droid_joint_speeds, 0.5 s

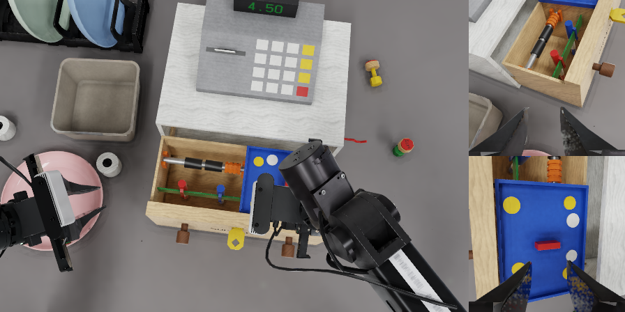R joints 37 90 91 -66 4 -52, 312 -95 207, 36 16 -92, 93 -5 35, 30. L joints 5 65 63 -57 41 68, 275 215 216, 42 -60 -68, -90 -37 -23, 26. Camera 160 5 907, 28 0 -96, 6 -100 2

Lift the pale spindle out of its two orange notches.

[0.19, 0.58, 0.59, -0.19, 0.16, 0.21, 0.64, 0.17, -0.10, -0.11, 0.06, 0.13, -0.29, 0.69]
